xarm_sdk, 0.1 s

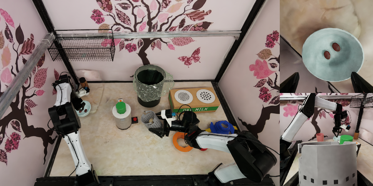R 247 0 222, 18 98 -2, 98 -18 -1, 76. L 464 478 92, 15 5 -99, -66 -74 -14, 91. Camera -132 62 905, 65 0 -76, -2 -100 -1
right.set_servo_cartesian([246.7, -0.2, 222.5, -139.9, -88.8, 39.4])
right.set_gripper_position(708)
left.set_servo_cartesian([463.6, 478.3, 92.0, -171.9, -4.5, -42.3])
left.set_gripper_position(850)

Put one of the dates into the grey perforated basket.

right.set_servo_cartesian([246.7, -0.2, 222.6, -140.4, -88.9, 39.9])
right.set_gripper_position(324)
left.set_servo_cartesian([459.6, 477.4, 90.8, -172.7, -3.9, -42.3])
